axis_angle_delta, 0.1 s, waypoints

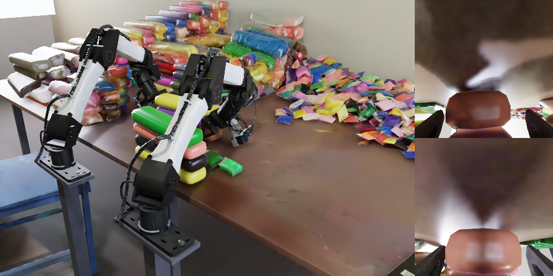R 463 47 31, -7 59 -80, -99 -13 -1, 93. L 439 278 36, 12 -58 -81, 99 14 5, 93. Camera -413 -786 529, 66 64 -40, 70 -72 0

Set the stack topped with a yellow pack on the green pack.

right position: 0.3 0.1 0.1; rotation: -0.25 -0.96 0.15 1.7; gripper: 9.4
left position: -0.5 -0.8 -0.3; rotation: 0.21 0.94 -0.27 1.5; gripper: 9.4
